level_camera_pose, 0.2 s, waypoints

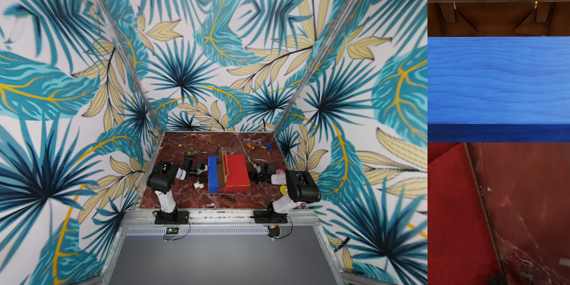R 259 871 381, -73 57 38, 51 82 -26, 0. L -20 831 368, 96 29 4, 4 0 -100, 87. Camera 890, 1 78 63, 100 -2 0
R565718345427557538551582474000 L495708342596529504504500400087

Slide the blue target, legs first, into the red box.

R565718345427557538551582473000 L497708343595530505505500400046
